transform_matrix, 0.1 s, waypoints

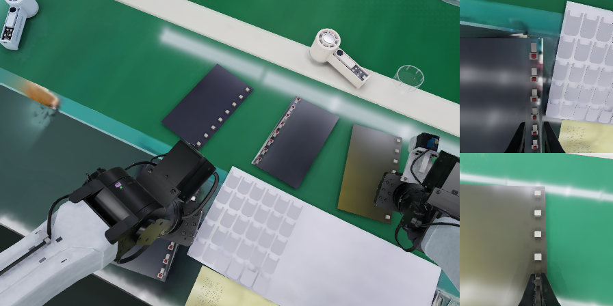R 326 -352 18, 56 -12 -82, -23 -97 -1, 7. L 217 65 94, 17 -7 -98, -26 -97 3, 21. Camera 98 -30 699, 37 2 -93, 5 -100 0
right matrix: 0.794 -0.231 0.563 0.326 -0.196 -0.973 -0.123 -0.352 0.576 -0.013 -0.817 0.018; gripper: 0.007
left matrix: 0.951 -0.256 0.174 0.217 -0.247 -0.966 -0.074 0.065 0.187 0.027 -0.982 0.094; gripper: 0.021

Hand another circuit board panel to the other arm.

right matrix: 0.797 -0.232 0.558 0.324 -0.195 -0.973 -0.125 -0.352 0.572 -0.009 -0.820 0.022; gripper: 0.000
left matrix: 0.952 -0.254 0.173 0.217 -0.245 -0.967 -0.069 0.065 0.185 0.024 -0.983 0.096
